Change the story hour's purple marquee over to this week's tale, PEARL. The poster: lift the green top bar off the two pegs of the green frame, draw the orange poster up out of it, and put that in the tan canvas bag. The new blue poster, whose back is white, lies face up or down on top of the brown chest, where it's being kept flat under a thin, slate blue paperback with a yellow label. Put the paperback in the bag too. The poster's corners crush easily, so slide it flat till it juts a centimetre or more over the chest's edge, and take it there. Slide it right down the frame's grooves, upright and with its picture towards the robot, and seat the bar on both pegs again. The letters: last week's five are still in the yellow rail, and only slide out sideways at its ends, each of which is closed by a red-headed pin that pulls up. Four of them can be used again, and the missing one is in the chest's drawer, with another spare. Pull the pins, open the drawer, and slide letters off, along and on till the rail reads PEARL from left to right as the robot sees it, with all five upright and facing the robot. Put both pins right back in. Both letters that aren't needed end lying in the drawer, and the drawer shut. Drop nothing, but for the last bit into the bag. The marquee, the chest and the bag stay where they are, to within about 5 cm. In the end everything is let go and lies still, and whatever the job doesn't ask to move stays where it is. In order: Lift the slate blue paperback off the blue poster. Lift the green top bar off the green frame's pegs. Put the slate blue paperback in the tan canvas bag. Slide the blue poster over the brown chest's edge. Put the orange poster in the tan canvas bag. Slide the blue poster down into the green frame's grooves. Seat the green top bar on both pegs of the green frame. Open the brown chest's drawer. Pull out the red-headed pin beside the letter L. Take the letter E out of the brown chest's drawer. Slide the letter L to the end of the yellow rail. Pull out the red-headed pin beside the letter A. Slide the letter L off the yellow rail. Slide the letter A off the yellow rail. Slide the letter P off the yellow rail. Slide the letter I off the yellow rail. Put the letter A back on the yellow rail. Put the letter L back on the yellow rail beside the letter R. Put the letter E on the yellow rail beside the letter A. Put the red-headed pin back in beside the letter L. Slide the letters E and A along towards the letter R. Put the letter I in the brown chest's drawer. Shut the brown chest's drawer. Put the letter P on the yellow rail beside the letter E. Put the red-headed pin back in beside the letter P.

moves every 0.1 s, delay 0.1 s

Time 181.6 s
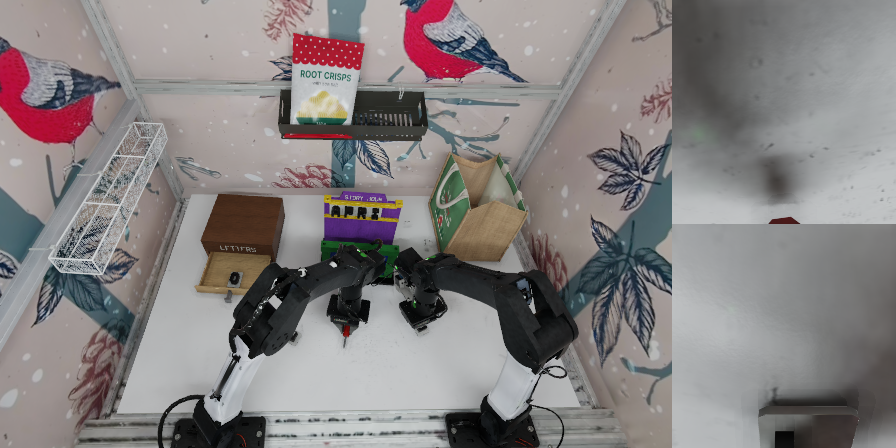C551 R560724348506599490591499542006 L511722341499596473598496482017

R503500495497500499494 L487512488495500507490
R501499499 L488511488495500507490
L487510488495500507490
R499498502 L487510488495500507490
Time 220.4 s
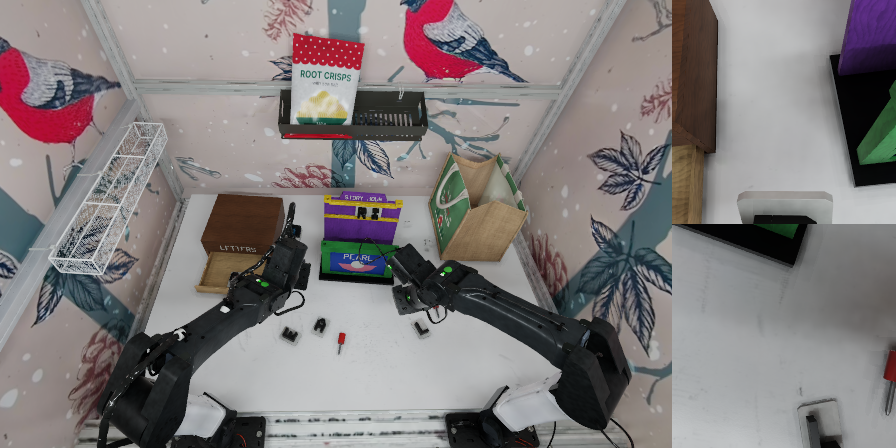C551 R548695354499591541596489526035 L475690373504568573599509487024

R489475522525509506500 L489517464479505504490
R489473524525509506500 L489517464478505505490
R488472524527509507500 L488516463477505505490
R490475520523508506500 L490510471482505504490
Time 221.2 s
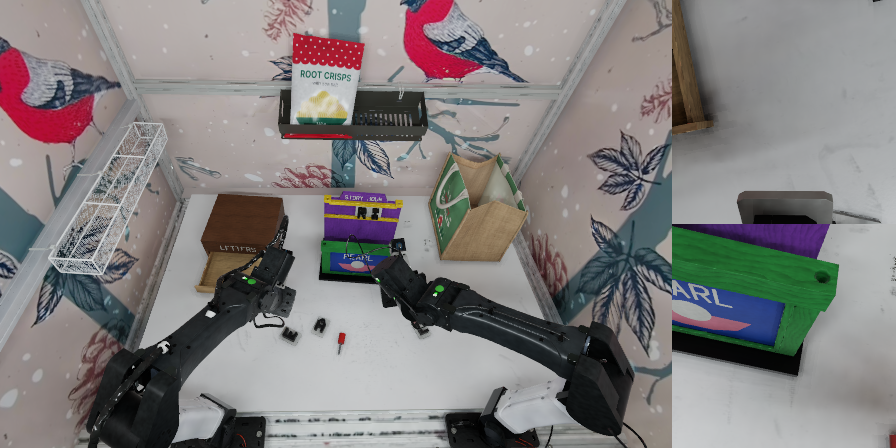C551 R539685363499568573599488512035 L467701352502592539597508476024

R484468541530510507500 L483520458471507507490
R485463544530509508500 L484520458472507507490
R488465538525508507500 L488514465477507505490
R490467540524507507500 L488515465477506504490
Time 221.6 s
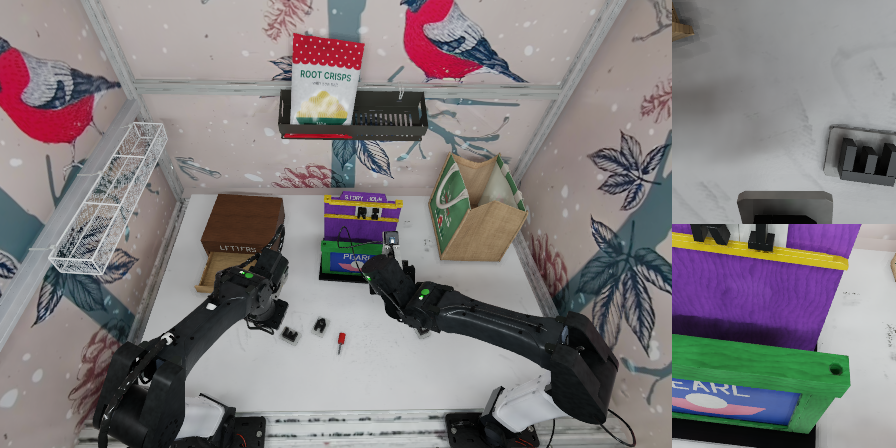C551 R534680372501549587600492504035 L462706341499599516595507469024

R492469545522507506500 L486518464476506505490
R494472542520506506500 L487519465477505505490
R494474544519505506500 L488526467479505505490
R493477544518504507500 L489530470482504504490
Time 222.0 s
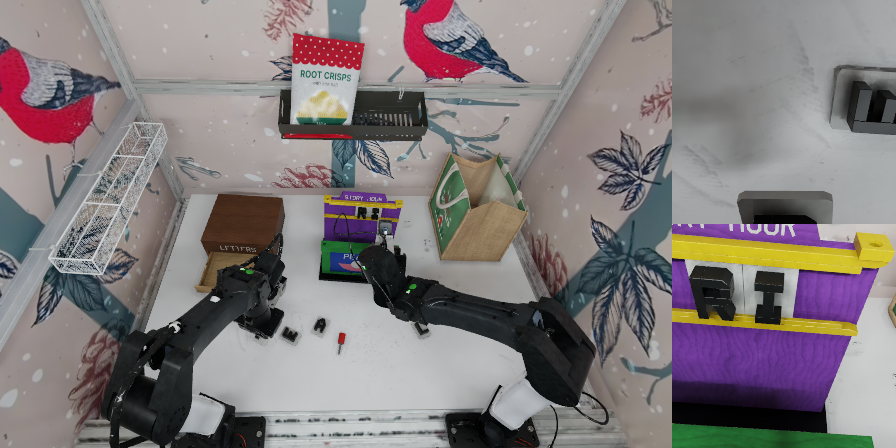C551 R531679383504537593600493499035 L459711334496600501593504464024

R494479539516503507500 L491528474484503503490
R497486534513502506500 L495527483489502502490
R498489528510501505500 L499524491494502501490
R497490526509500505500 L500524493495501500490
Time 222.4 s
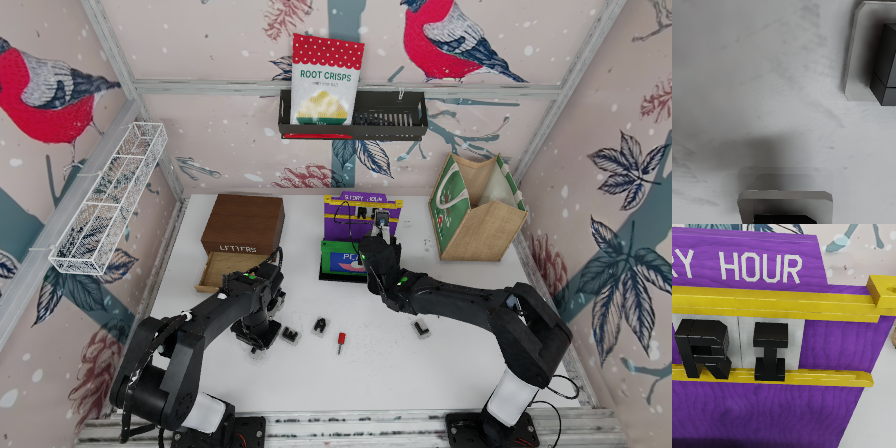C551 R530679394506529596600495495035 L456719329494599490592502461024

R496489519508500505500 L500517494496501500490
R496491516507499505500 L500510494496501500490
R496491514506499505500 L499505494496500501490
R497492515506500505500 L499504492495500501490
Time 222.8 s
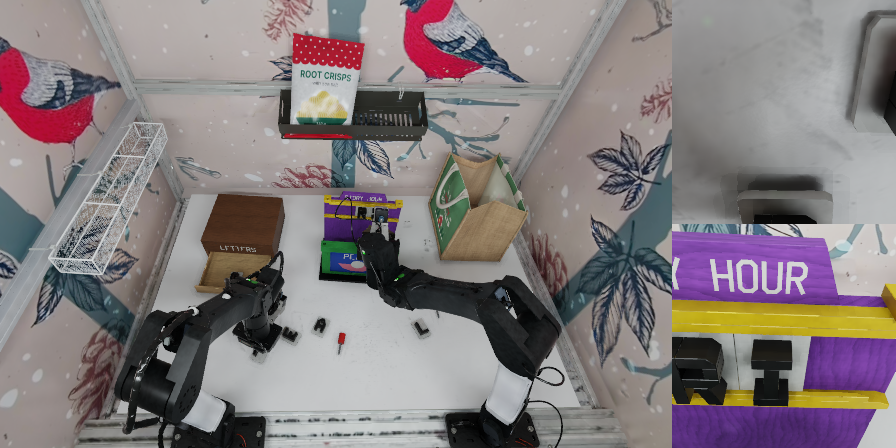C551 R530681398506527596600496495035 L456723329494599491592501460024

R498493514506500504500 L498504491494500501490
R498493513505500504500 L498504490494500501490
R498493513505500504500 L498503490494500501490
R499491513505500504500 L498501491495500501490
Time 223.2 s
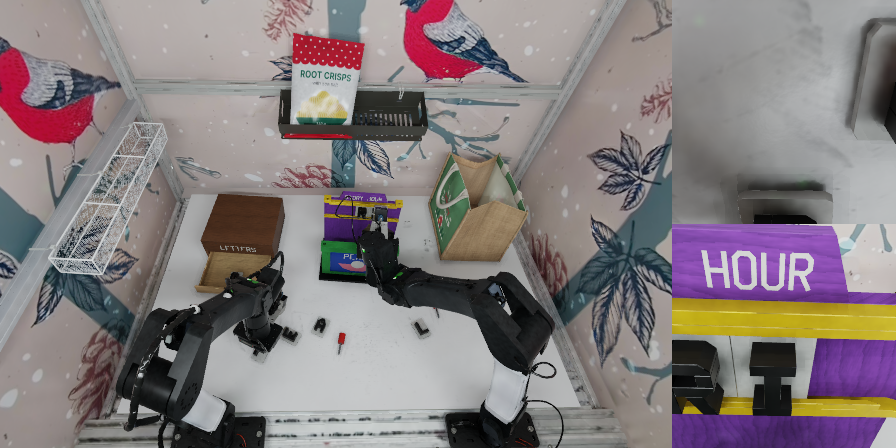C551 R530683401506527596600496494035 L457723329494599490592501460024

R498490510506500504500 L498501492496500501490
R498489507506500504500 L499500494497500501490
R498488505505500504500 L500499497
R498489504505500503500 L500498498
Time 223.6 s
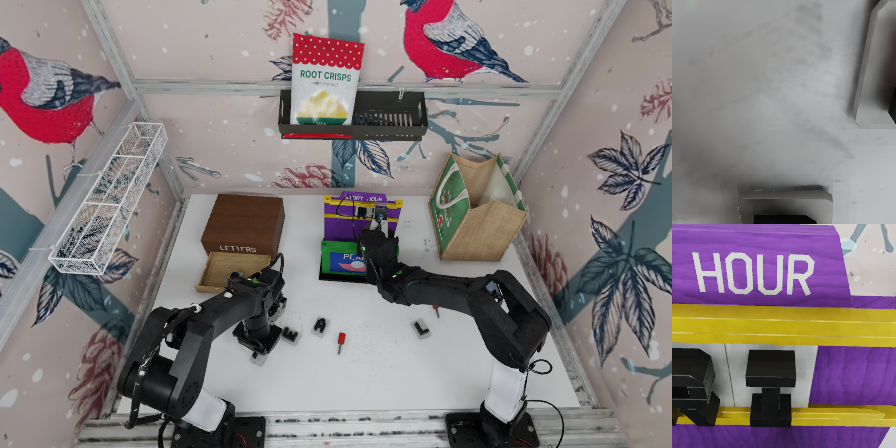C551 R530683402506526596600497494035 L456724328494599487592501460024

R499490504505500503500
R499490504505500503500
R499490504505500503500 L501499501
R499490504504500503500 L501499502
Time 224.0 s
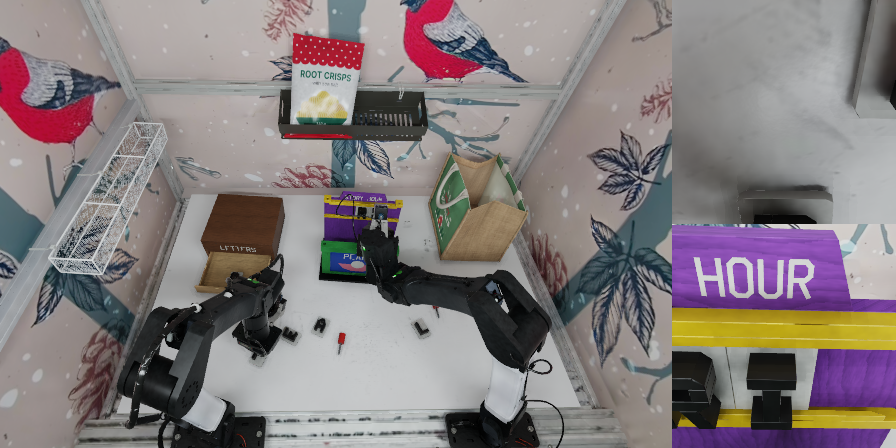C551 R530683402506526596600497494035 L456724327493599486592500460024

R499491504504500503500 L501499503
R499492504504500503500 L501499503
R499494503503500502500 L501499503
R500496502 L501499503
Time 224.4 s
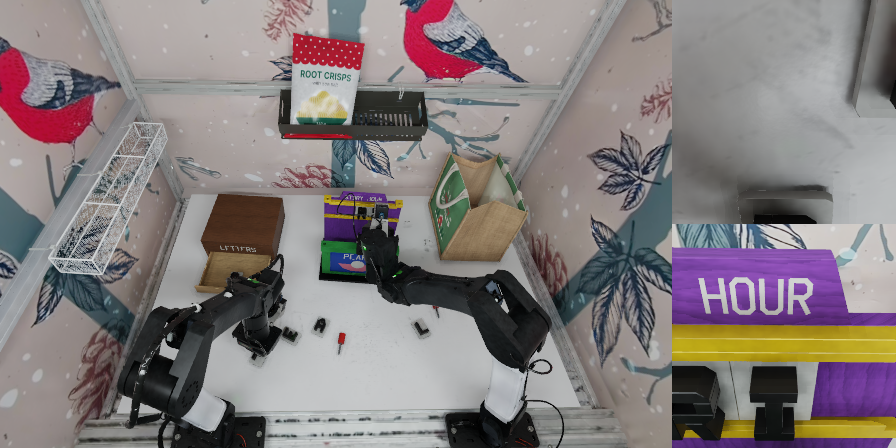C551 R530681403506523597600499494035 L456724327493599486592500460024

L501499503
L501499503
L501499503
L501499503
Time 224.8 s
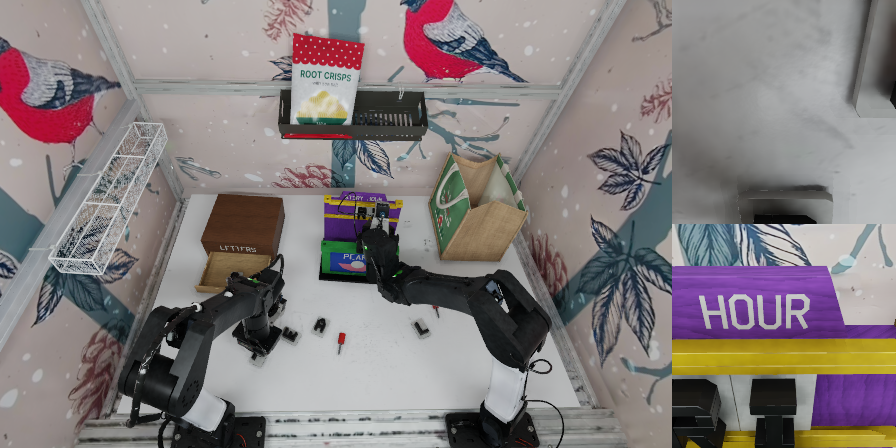C551 R529681403506522597600500494035 L456723327493599485592500460024

L500499502
L500499502
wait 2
R500501503 L501499502501500500517
R501501505 L500499502501500500517
R502502508 L500500501501500500513
R502502509
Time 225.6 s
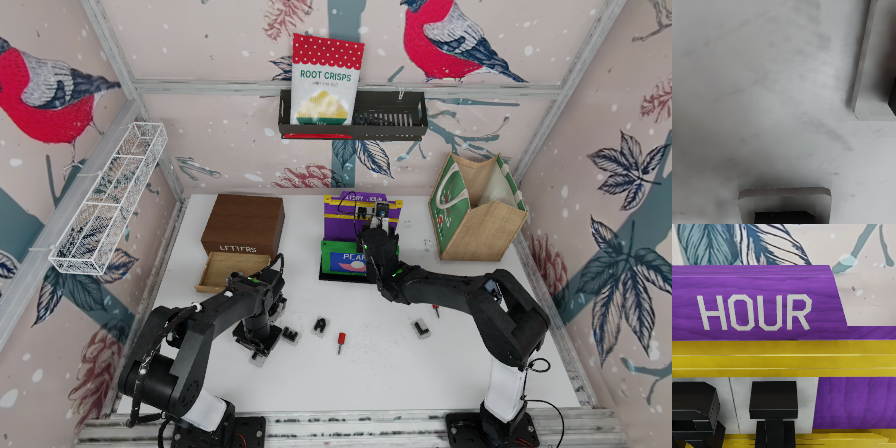C551 R530681404506522597600500494035 L456723327493599486592500460039

R501502509
R500502509
R499501508 L501490503502500499500
R499501509 L501479505
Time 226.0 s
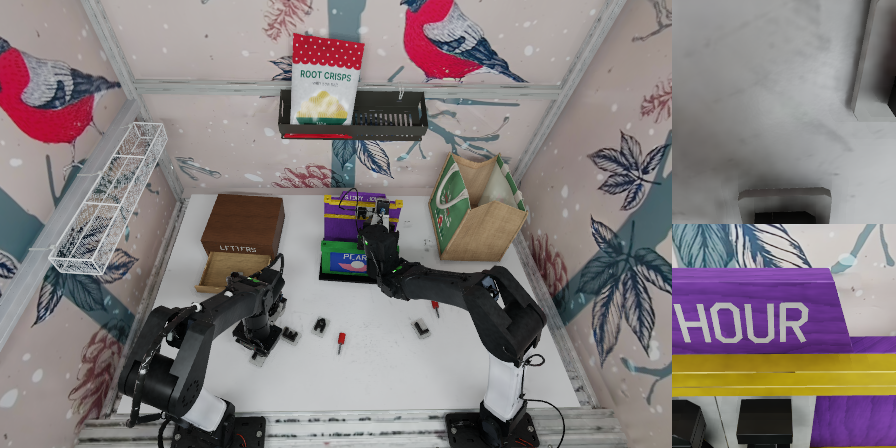C551 R530682407506523597600500494035 L456723327494599486592500460039

R502498504 L501471504
R504495499 L500468500
R505495497 L508468496
R504496497 L517468496495500502500
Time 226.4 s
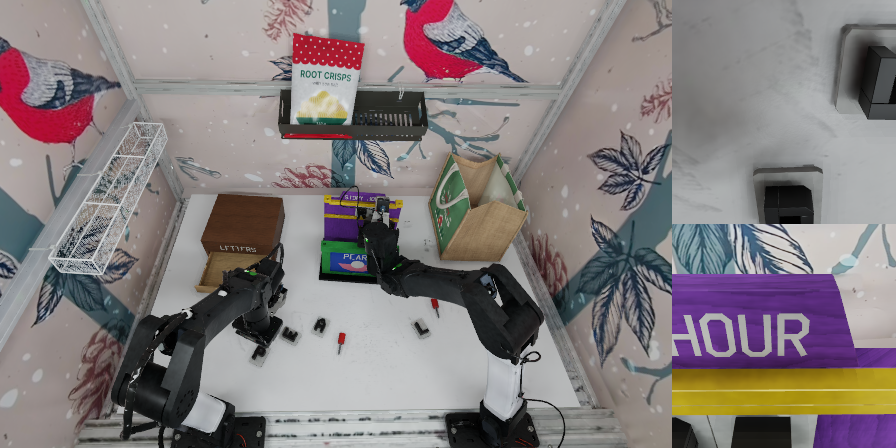C551 R531682409506523597600500494035 L457715331495599491592501461039

R504496497 L516475497495500502500
R507496496 L523487500494499502500
R509496496501501501500 L527498500493498502500
R511496495 L535502506494498502500
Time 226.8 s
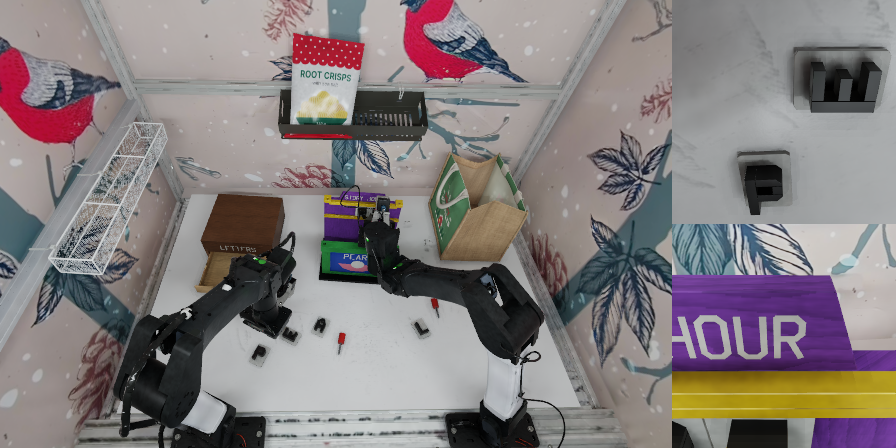C551 R531683409506523597600499494035 L464707334494599491591501459039

R510494495 L529501505496498501500
R512495495 L529500508497497501500
R514495495 L531500509497497501500
R515495495500502500500 L538500512497497501500
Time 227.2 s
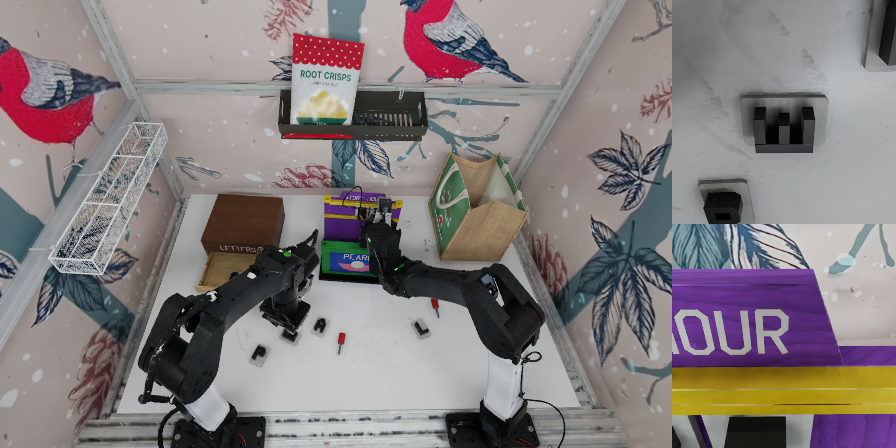C551 R532683409506522597600500494035 L474707338494599489591501459039

R513495495 L529502507496498501500
R513496495 L528502506496497501500
R514496494 L527502506496497502500
R516496494 L529501508496498502500
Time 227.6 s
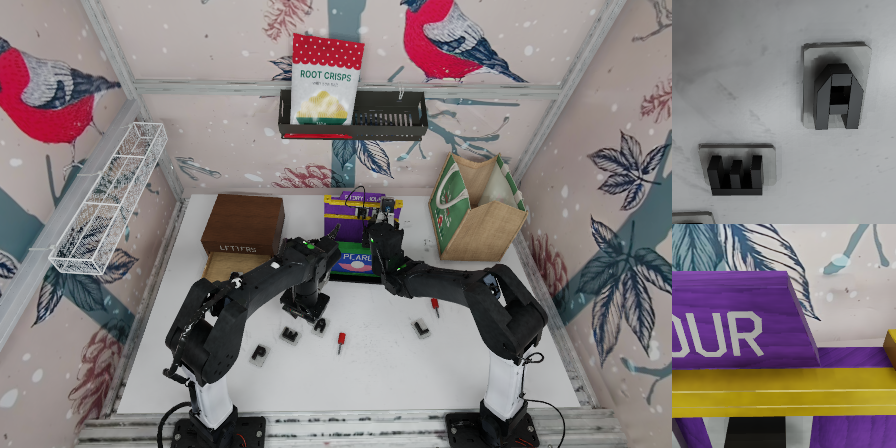C551 R534683409506522597600500493035 L485707343494599490591501459039

R514496495 L527502505496499502500
R512496495 L517503501496499502500
R514496495500502500500 L506503497496498502500
R518496494 L500504494496499502500
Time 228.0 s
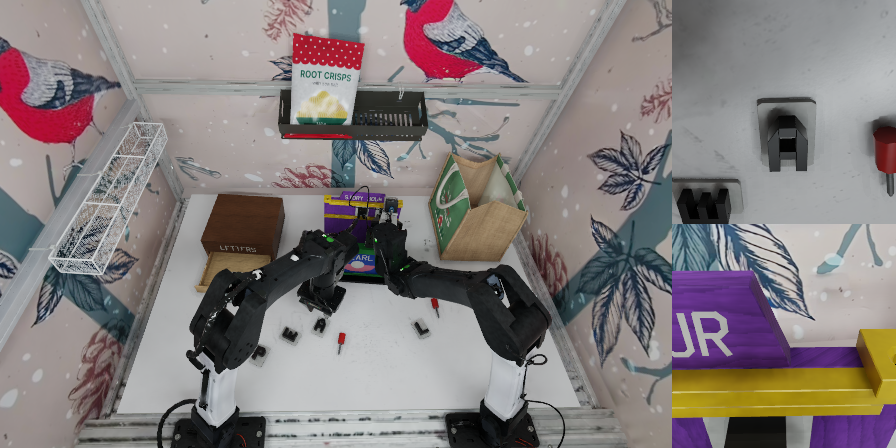C551 R536683409507523597600500493035 L494707347495599490592501460039

R520497494500503500500 L498504494496499502500
R520497494500503500500 L498504495497499502500
R517497495500503500500 L498504495497500502500
R517497495500503500500 L498503495497500502500
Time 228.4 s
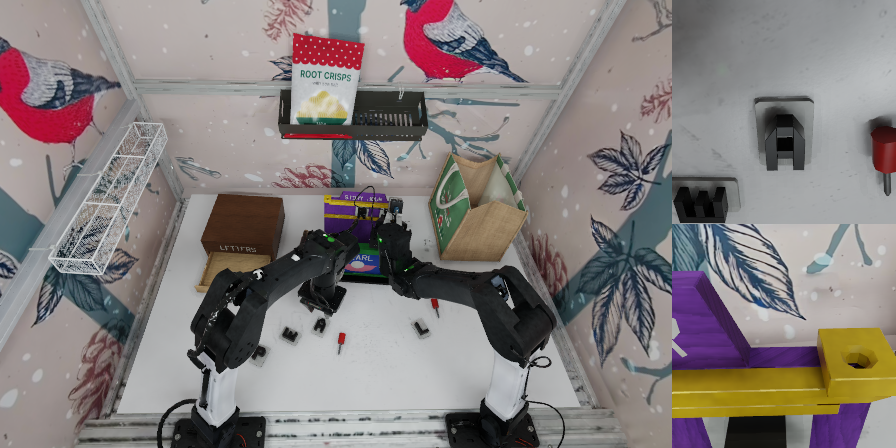C551 R539683409508523597600500492035 L494707347495599489592501461039

R518497494500503500500 L499503496497500502500
R520497494500503499500 L499503497
R517497495500503499500 L500502498
R513497495
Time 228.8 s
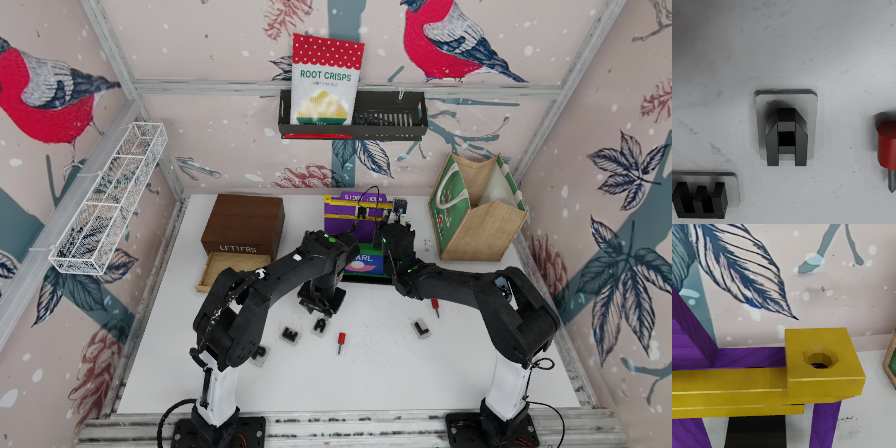C551 R542683409509523597600501491035 L493708346493599486592501461039

R510497496
R510498496 L500498501
R510498496
R510498496
R509498496
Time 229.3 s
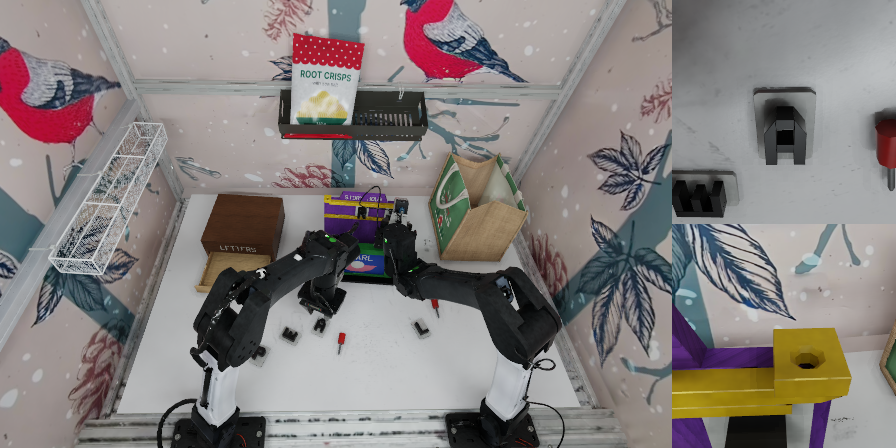C551 R543683409509523597600500491035 L494708346493599486592501461039

R506497497
R502497498
R499498498
R498498499
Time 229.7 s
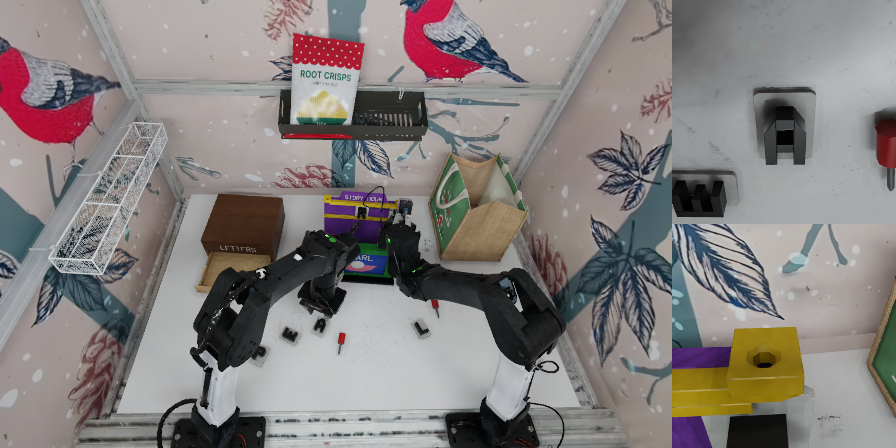C551 R545683408511523597599500489035 L494708346493599486592501461039

R497498499
R497498499
R498498500
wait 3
R499499500500500501479 L499513498
R499500500500500501479 L498527497
R499499500500500501488 L498538497500499500500
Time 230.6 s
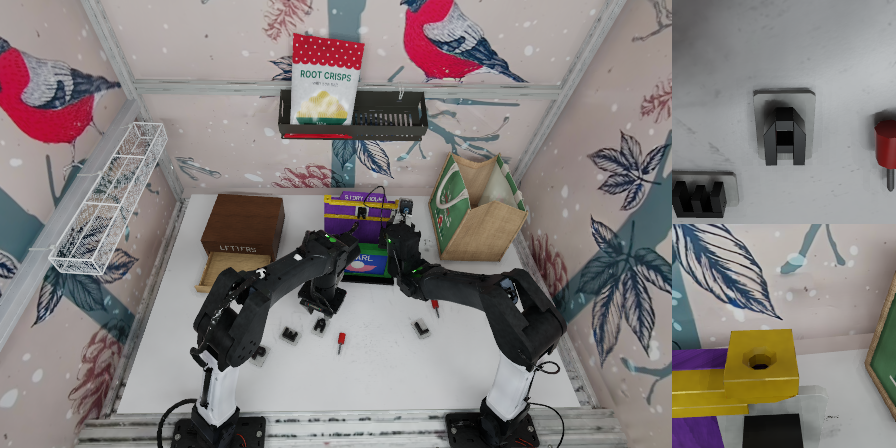C551 R545682408511523597599499488023 L494709345493599486592501461039

L499542498
L502531502
L503525504
R500499501501500501506 L503520503
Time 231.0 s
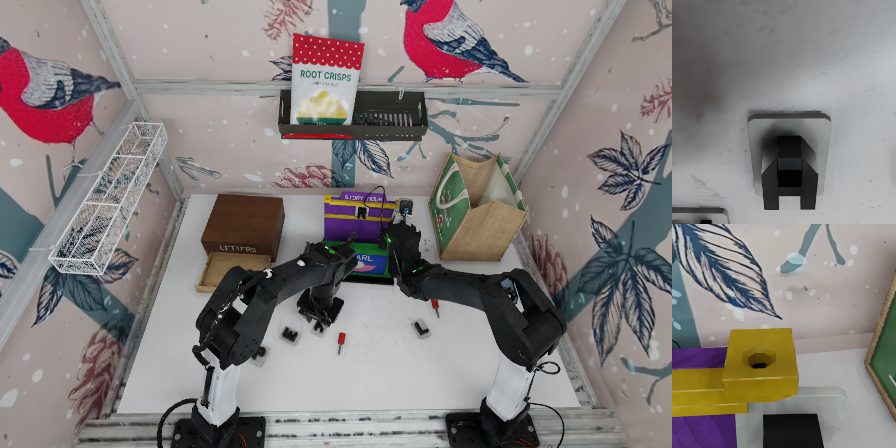C551 R545682408512523597599499488018 L493717344492599486592501461039

R504500500500501500500 L502520502
R508501499499503500500 L500522499
R511501498499503500500 L499519499
R513501498500504500500 L499514498
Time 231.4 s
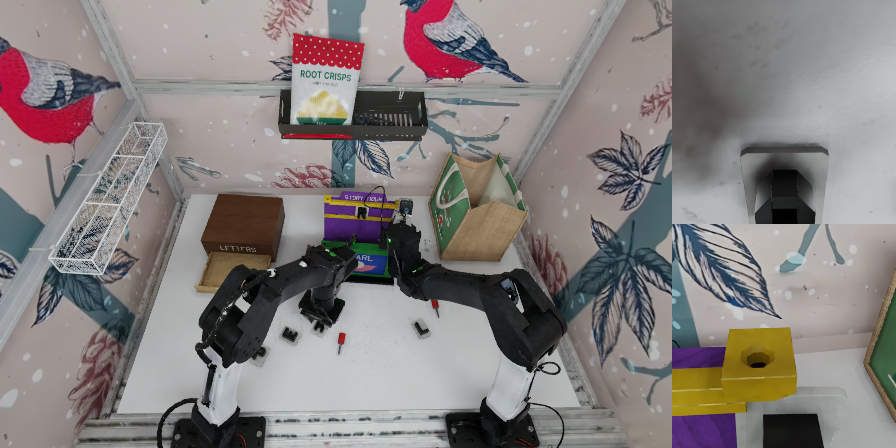C551 R546682408512523597599499488018 L494721345493599487592501461039

R515501497500503500490 L499510498
R516501497 L498509497
R515500497 L498509497
R513500497501501501490 L498509497
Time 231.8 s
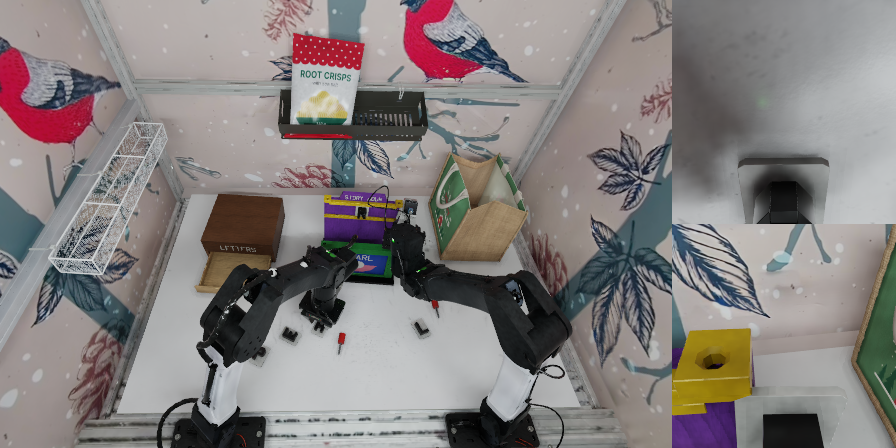C551 R549682407514524596599499486018 L494722346494599487592501461039

R511501497 L498508497
R508502497 L499506498
R504501499 L500503500
L500500501
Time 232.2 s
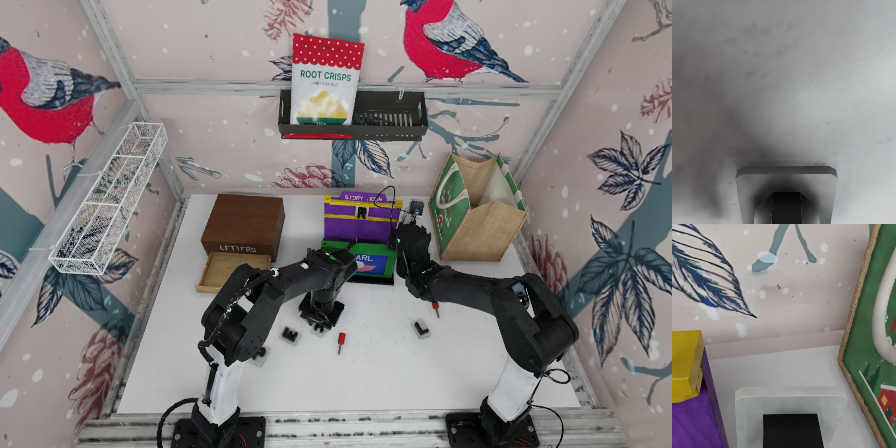C551 R553682406516524596599499484018 L493724345493599486592501461039

L500499501
R501501500
hold
hold
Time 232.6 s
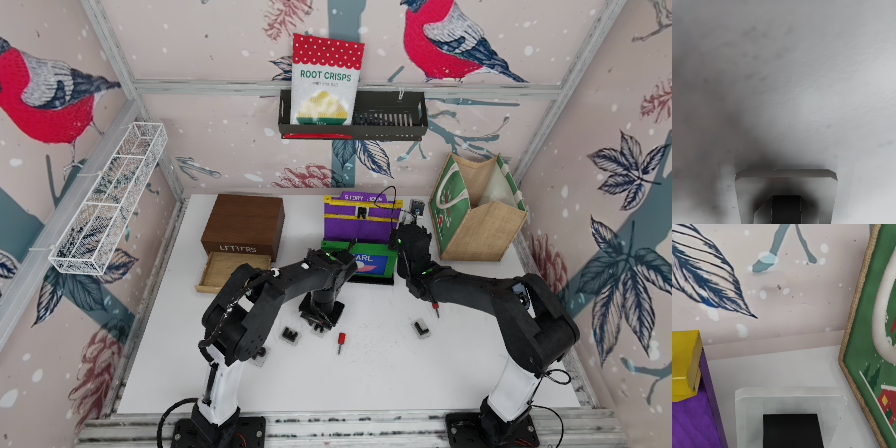C551 R553682406515524596599499484018 L493724345493599486592501461039

hold
hold
hold
hold
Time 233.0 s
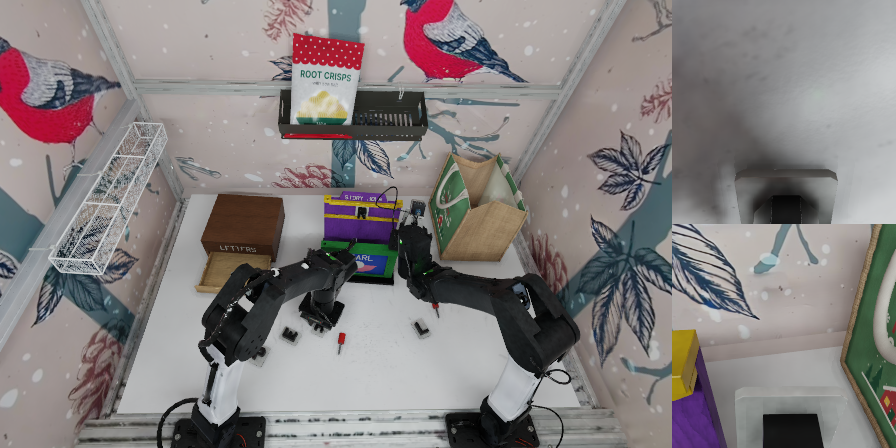C551 R553682406514523596599500485018 L493724345493599486592501461039

hold
hold
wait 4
R500502485495500500490 L501499500500500500461
R500502470489500501490 L500499500500500500461
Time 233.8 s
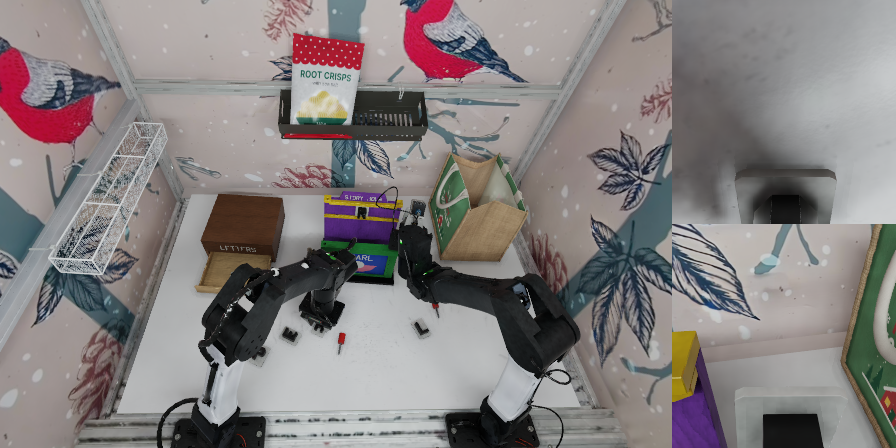C551 R553682406514523596599500485018 L493724345493599486592501461031

R500502459485500502490 L500500500500500500478
R500503455483501503490 L500500500500500500478
R498508455481501503490 L500500500500500500478
R499513456479501502490
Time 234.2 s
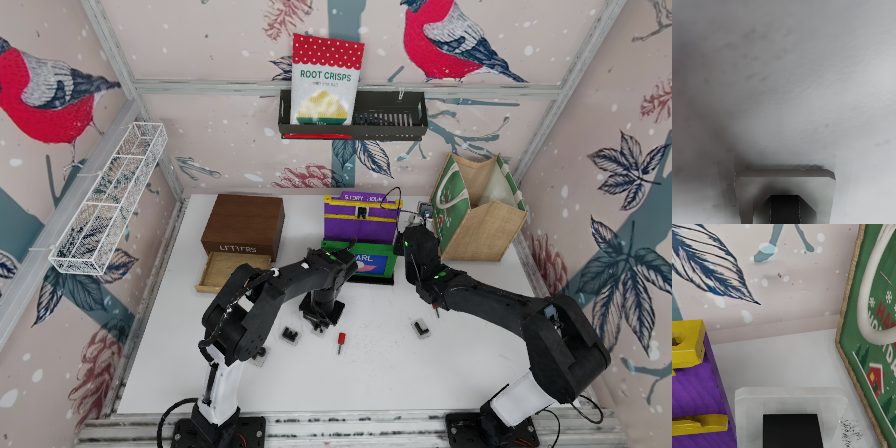C551 R554676396512531594599503486018 L493724345493599486592501461023

R501516455477501501490
R502512454478501501490
R501509457480501501490 L501485502501500499490
R500508459481501501490 L501470503503500499490
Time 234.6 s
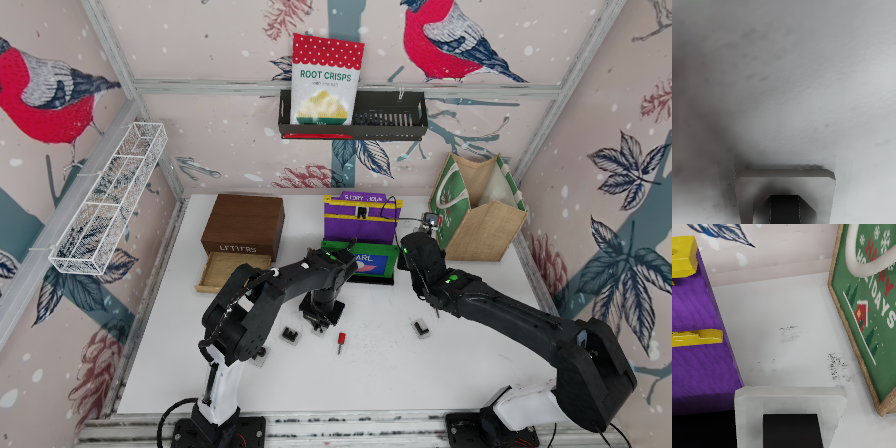C551 R554678383511548587599503486018 L493723345493599486592501461023

R500510462482501500490 L501457505504499498490
R499511458480501501490 L493454505510498497490
R499510452478501501490 L485453505516497496490
R497512449475501502490 L479462506521496495490
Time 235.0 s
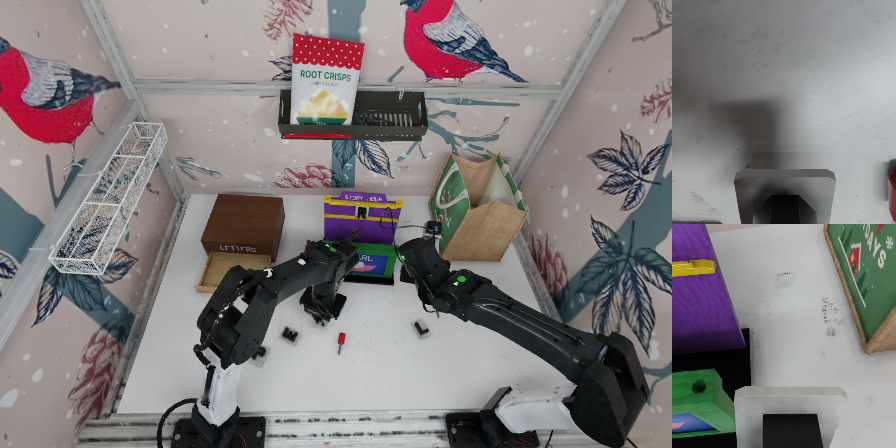C551 R554679372510562578599502486018 L494714347496599490592500462023

R496515447472502502490 L476473510524495495490
R499516459477502500490 L483486513519495497490
R497519460476502500490 L487488519521495496490
R494522460474502500490 L488486522524495495490
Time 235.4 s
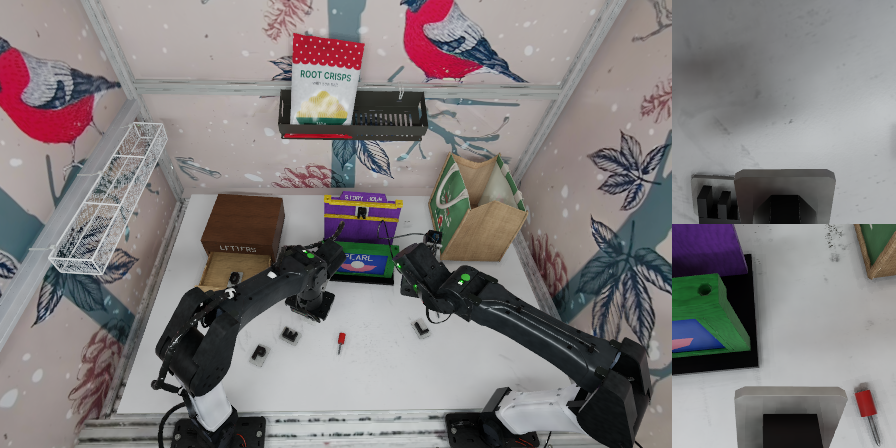C551 R553680360507576564599503485018 L488706346499600506594503465023

R487524461471501501490 L483482522529495494490
R483527463470501501490 L482476525532494492490
R481532468469501501490 L484474529533494492490
R479535472468501501490 L485474531533494492490
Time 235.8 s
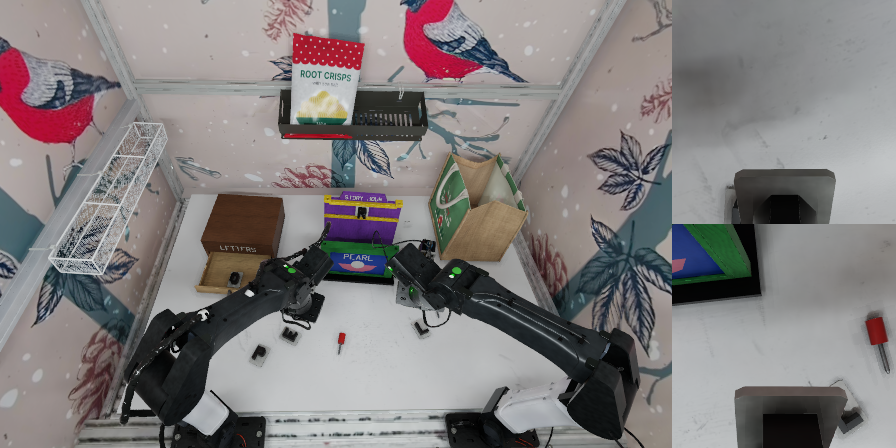C551 R549686351504589545599503484018 L483704348503597526595506470023

R475537477468501501490 L486474531533494492490
R472537481469500502490 L485473531534494492490
R471538483469500502490 L486471533534495492490
R471538485470500503490 L487468535535495492490
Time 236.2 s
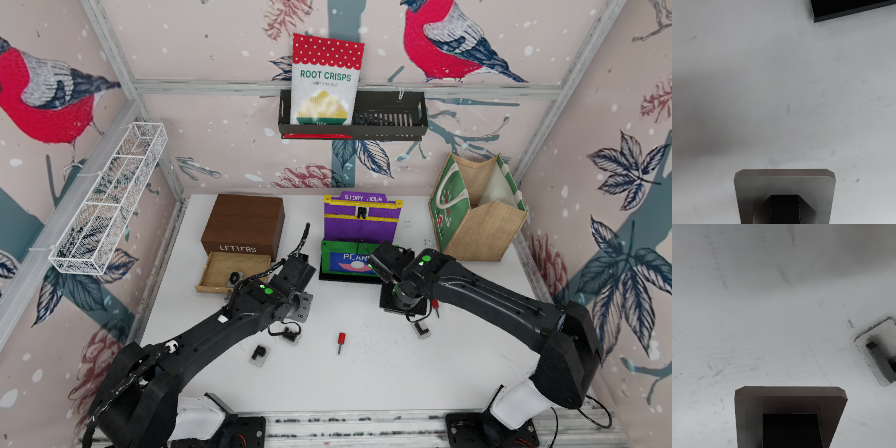C551 R539696347501598519599502485018 L477700352506587549597506477023

R481527487477501501490 L493472530528496494490
R482528487478500501490 L494471530528496494490
R482530488478500501490 L494469531528496494490
R484529490480500500490 L492472528526496494490
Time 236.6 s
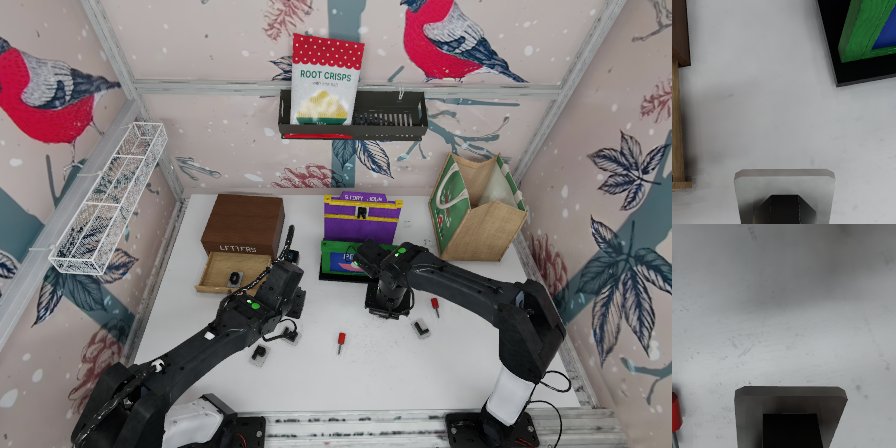C551 R531705346496600499599503484018 L474697358508575566598507481023

R491537487481500498490 L493469533528495494490
R495540485483499498490 L494467537530495493490
R498541488488499498490 L495465543532495492490
R501543489491499497490 L496465547532495492490
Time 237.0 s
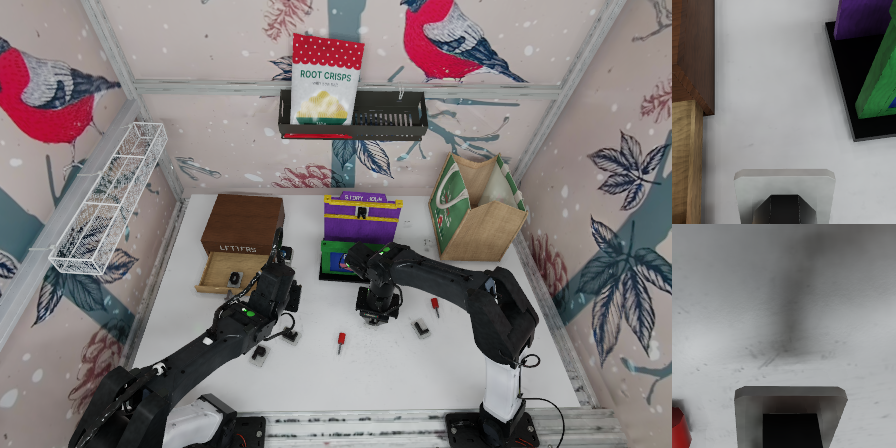C551 R527715345495599485598503482018 L472694365508562578599506486023

R504533490493498496490 L502461550531495493490
R504520492494498496490 L506456551530496493490
R504512493495498497490 L507453549529496493490
R505509491494499496490 L508451552528496492490
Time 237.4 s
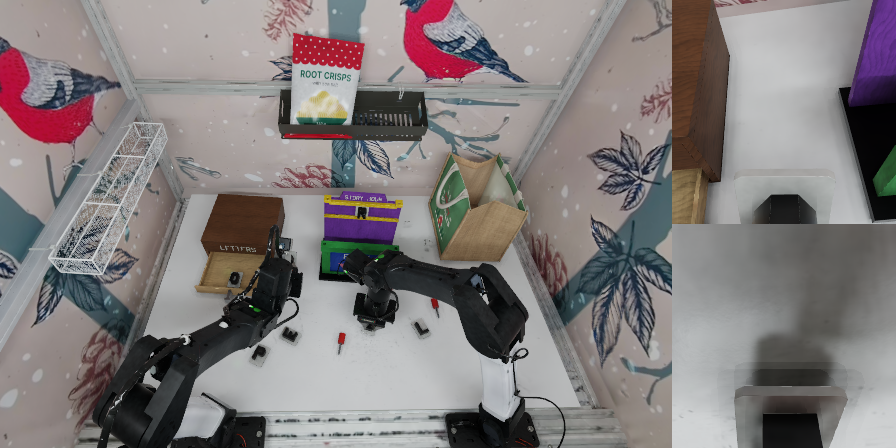C551 R526722345494598483598503482018 L472694377507548588599505489023

R506509490494499495490 L510450554528496492490
R508509490493499495490 L510453554526496493490
R508509490493499495490 L506458538522497495490
R508509490494499495490 L508459535521497495490
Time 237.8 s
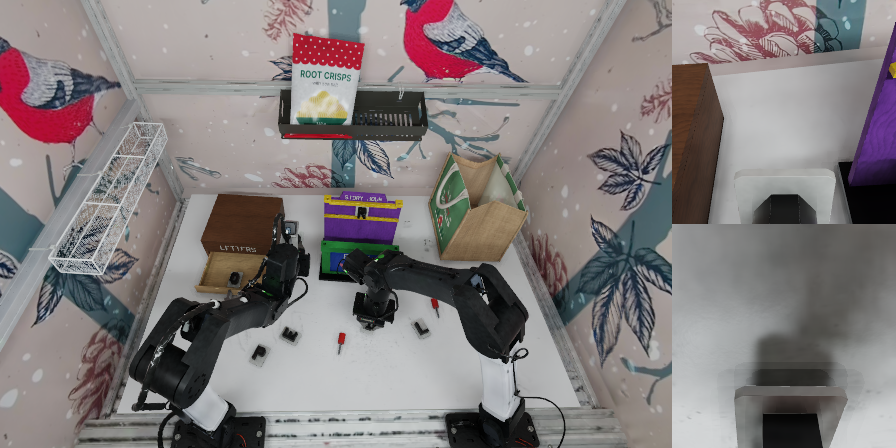C551 R526722345493598484598504482018 L476690392507535593600502492023

R507507490494499495490 L510461534520497495490
R506504492496499496490 L512464536519497495490
R504501495497499498490 L514468529516497496490
R502500497 L514469520514497496490
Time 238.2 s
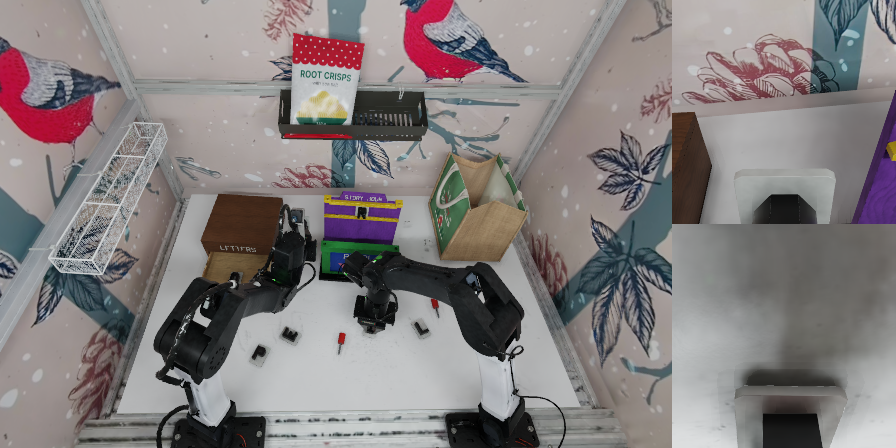C551 R527724343496598480598500483018 L479688403507526596600501493023

L513469515514497496490
L510472510512497496490
L508477507510497497490
L506478505509497498490
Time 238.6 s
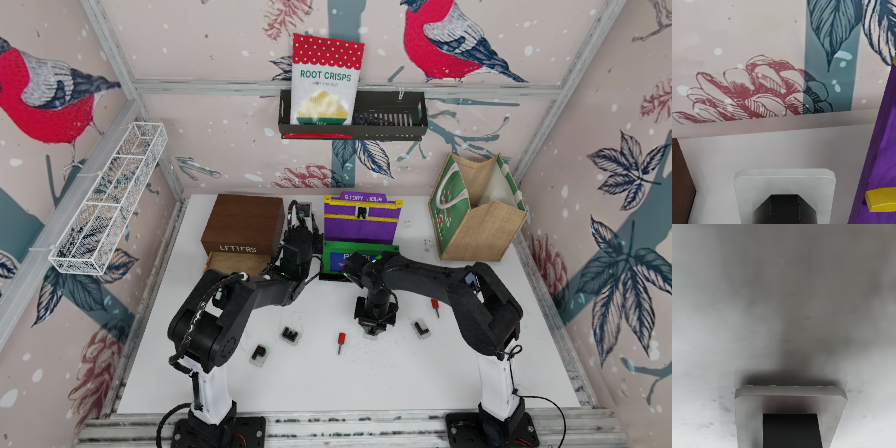C551 R528724342498598478599499483018 L484686407506522597600500494023

L507479504508498498490
L508480504508498498490
R499499501 L508482504507498498490
R499499501 L508483503507499498490
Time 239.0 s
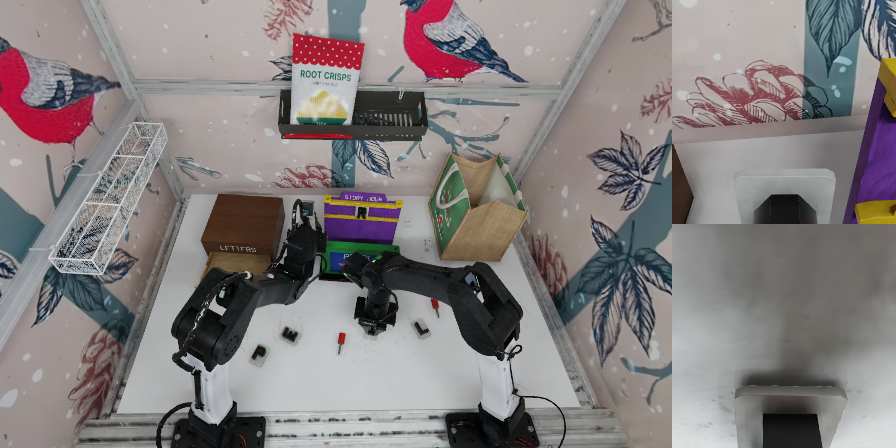C551 R528724342498598478599499483018 L485685408504521598600501496023

R499499501 L507483502507500498490
R498499501 L507483501507501498490
R498499501 L507481501507501497490
R498499501 L506480500508501497490
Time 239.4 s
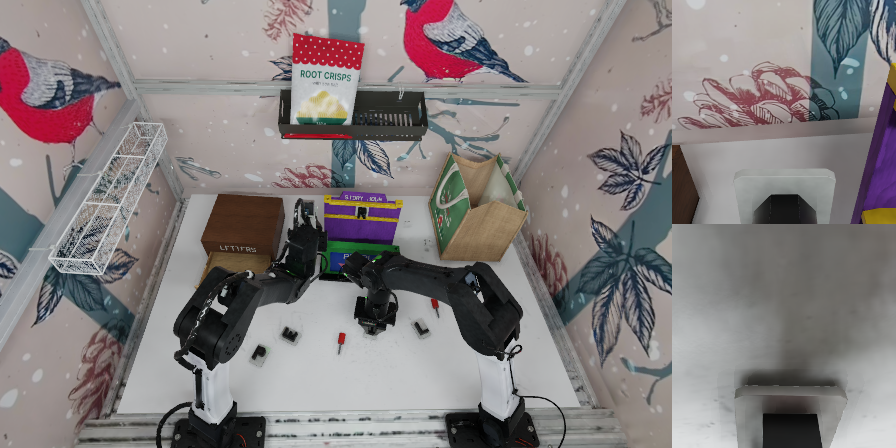C551 R528724342497598478599499483018 L485685408502521598600502498023

L506480500508501497490
L506480500508501497490
L506480500508501497490
L506480500508501497490
L506481500508501497490
L506481500507501496490
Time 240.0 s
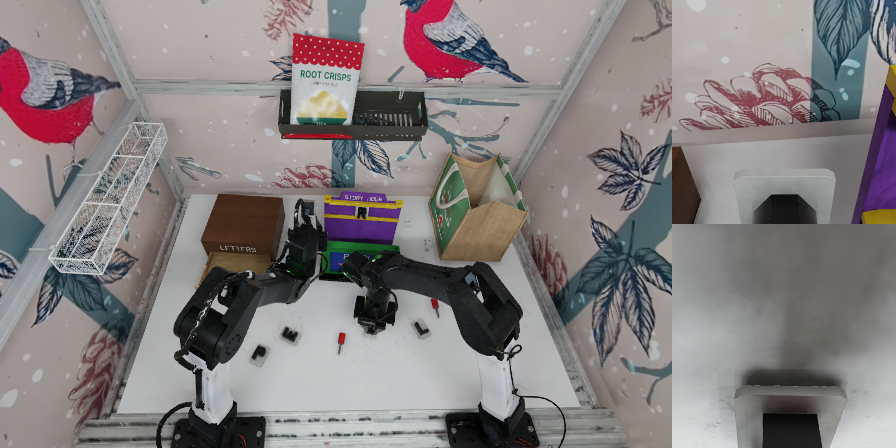C551 R527724343497598478599499483018 L485685408502520598600502498023

L506484500506501496490
L499490502503500498490
L494495503
L495497502
